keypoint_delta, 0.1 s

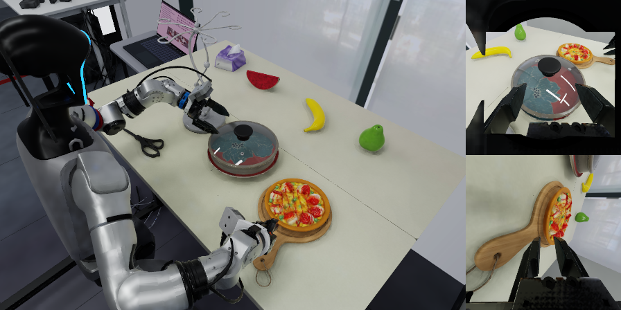R 90 609 377, 47 61 64, 36 -79 49, 22. L -33 547 687, 86 41 -30, -32 -2 -95, 82. Camera 666, 0 70 71, 100 0 0

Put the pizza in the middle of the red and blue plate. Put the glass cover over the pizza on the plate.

R500502499504496501501503497 L510497495504497502501495503
